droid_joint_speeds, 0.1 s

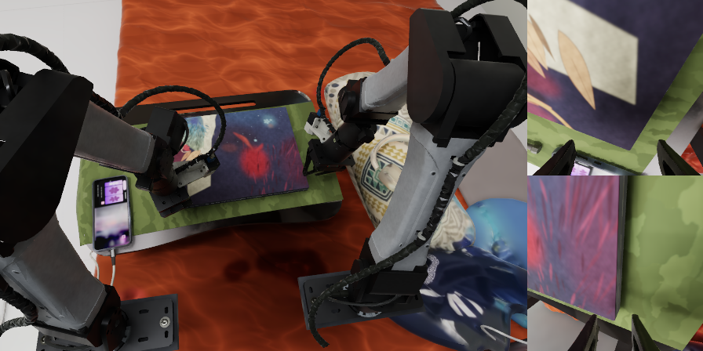R joints -10 121 54 -30 -20 -16, 286 -199 45, -5 35 -93, 9 -93 -36, 31. L joints -20 106 37 -11 -4 49, 264 126 55, 18 1 -98, -91 -37 -17, 74. Camera -23 7 706, 42 -12 -90, -14 -99 7

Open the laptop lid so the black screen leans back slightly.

[0.02, 0.01, 0.00, 0.02, 0.00, 0.02, 0.67, 0.31, 0.06, 0.11, -0.19, 0.28, -0.62, 0.33]
